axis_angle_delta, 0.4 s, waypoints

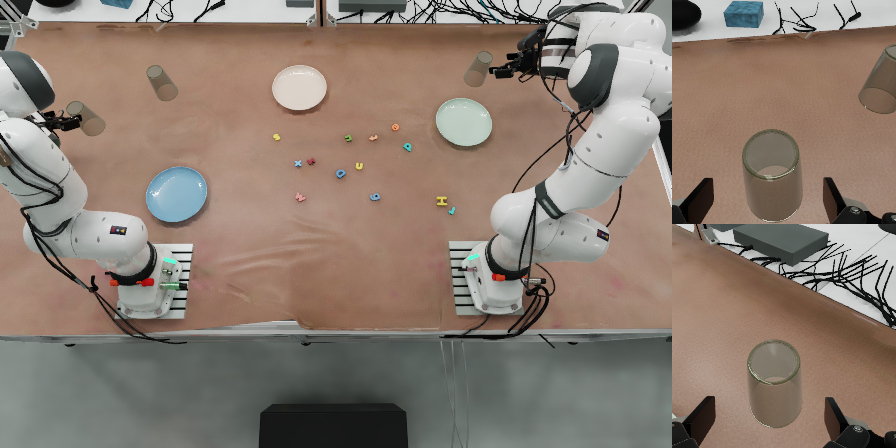R 678 -613 125, 58 47 -67, 63 -78 0, 89. L 486 822 123, 75 -14 -65, -18 -98 0, 89. Camera -276 -23 1193, 33 -2 -94, -2 -100 1

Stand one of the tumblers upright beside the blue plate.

left position: 4.7 -0.9 -5.2; rotation: 0.13 0.94 -0.31 1.1
